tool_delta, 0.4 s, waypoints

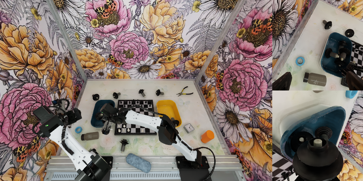R -202 769 396, -52 76 40, -81 -59 6, 27. L -375 632 334, -9 72 69, 91 -22 35, 92. Camera 887, 1 77 64, 100 -1 0

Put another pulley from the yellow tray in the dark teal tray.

R513493525498503499473 L500500500500500500500
